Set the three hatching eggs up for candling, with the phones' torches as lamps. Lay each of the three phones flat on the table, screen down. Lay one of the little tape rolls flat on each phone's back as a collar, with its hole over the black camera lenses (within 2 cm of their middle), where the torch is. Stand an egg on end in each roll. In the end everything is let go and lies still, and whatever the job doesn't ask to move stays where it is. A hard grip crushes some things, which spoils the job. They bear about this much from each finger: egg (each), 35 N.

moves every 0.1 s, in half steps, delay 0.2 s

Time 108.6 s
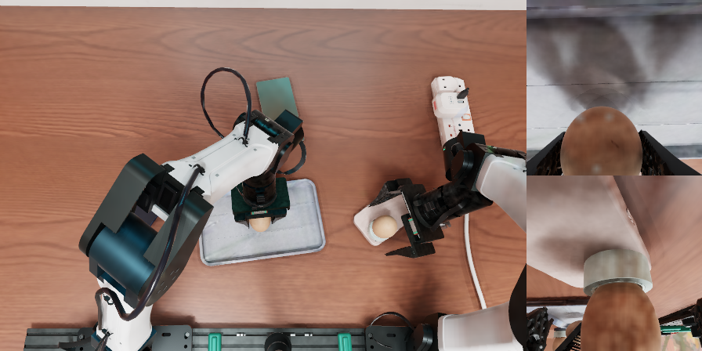C571 R556687286445582485525500403095 L500689290507596472599496510043

L502452526533514489500
L496468526538518493500
L488488527536522499500
L486498529538524503500
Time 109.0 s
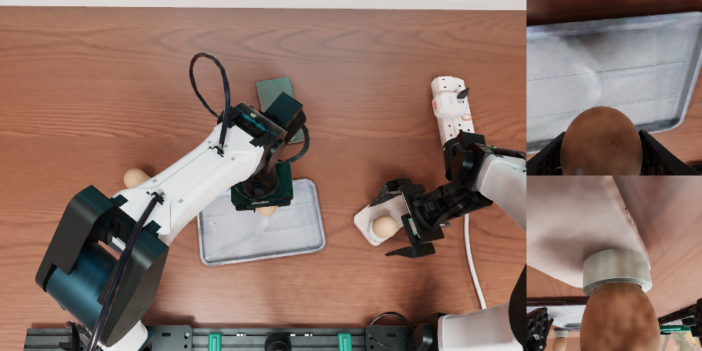C571 R556687286445582485525500403095 L503678296517598492598483504043

L485504535538526503500
L485506535541528505500
L485508537541528505500
L483508537541526505500
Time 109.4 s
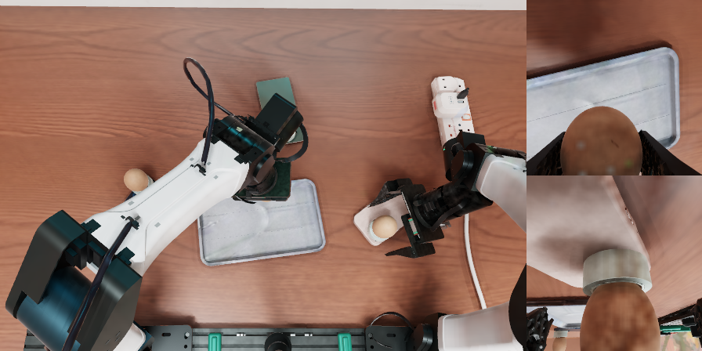C571 R556687286445582485525500403095 L503677303521597513597480489043

R500492506504500500500 L481512538541526507500
R501484510510500499500 L483512537539526507500
R507464515518500499500 L483514537539526507500
R511446517522500496500 L481516540541524507500
